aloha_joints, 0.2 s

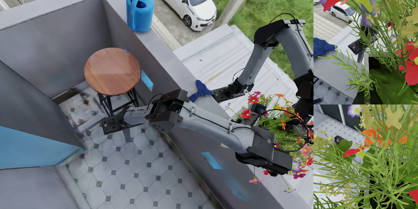R joints 173 64 62 -40 28 16, -304 -193 256, -59 54 -60, 61 78 9, 8. L joints -131 119 122 -81 -53 -87, -179 -102 251, 52 -62 -59, -67 -72 18, 8. Camera -194 317 777, 28 -23 -93, -31 -94 14
[-2.288, 2.079, 2.131, -1.410, -0.930, -1.526, 0.08, 3.020, 1.114, 1.081, -0.704, 0.482, 0.281, 0.09]

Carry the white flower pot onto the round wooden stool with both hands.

[-2.281, 2.104, 2.252, -1.471, -0.928, -1.439, 0.00, 3.029, 1.178, 1.214, -0.814, 0.524, 0.315, 0.00]
